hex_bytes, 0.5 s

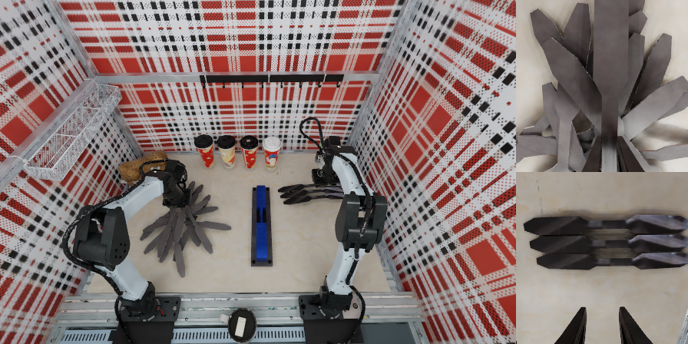R 255 737 550, -2 97 23, 100 0 10, 31. L -315 795 493, 1 97 23, 100 -1 2, 14. Camera 883, 0 76 64, 100 1 0

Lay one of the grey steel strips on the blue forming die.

800800800800800800ABB80F7FB7F97FF8057FFFFF
